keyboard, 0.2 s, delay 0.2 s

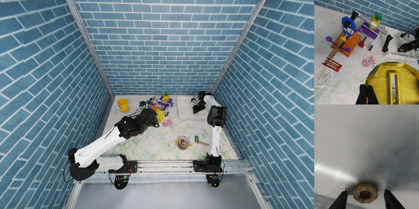R 419 845 635, -4 100 8, 92 0 40, 57. L -31 554 368, 26 62 74, 93 -37 -2, 4. Camera 864, 1 76 65, 100 -1 0

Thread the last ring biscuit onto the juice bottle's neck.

L> x4
